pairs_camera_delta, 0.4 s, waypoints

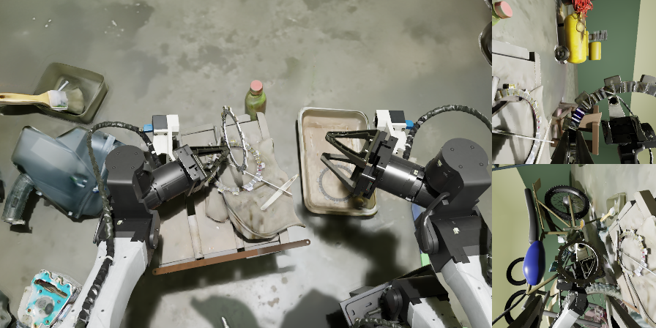R 137 -25 631, -87 -40 28, 5 50 86, 61. L -42 -22 708, 80 -46 38, 25 -32 -91, 8. Camera 1094, 1 -28 -96

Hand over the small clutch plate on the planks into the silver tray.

R: position x=-50 y=-7 z=-43 rotation rx=+11.6 ry=-11.2 rz=-12.7 grip=+1 | L: position x=+44 y=+12 z=-18 rotation rx=-0.5 ry=+11.7 rz=+3.6 grip=-8
